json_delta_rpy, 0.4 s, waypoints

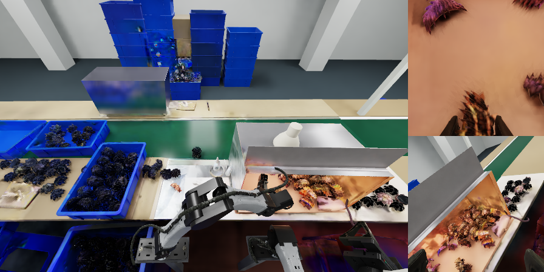R -55 -340 369, 71 -68 -17, -67 -59 -45, 93. L 203 -202 57, 61 -17 -77, -26 -97 1, 37. Camera -129 73 805, 71 -2 -71, -2 -100 1

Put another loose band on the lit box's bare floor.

{"right": {"position": {"x": 0.4, "y": 0.3, "z": -0.2}, "rotation": {"roll": 0.0, "pitch": -0.1, "yaw": -0.4}}, "left": {"position": {"x": 6.6, "y": -1.2, "z": -9.4}, "rotation": {"roll": 1.1, "pitch": -1.0, "yaw": -0.2}, "grip": 0.16}}
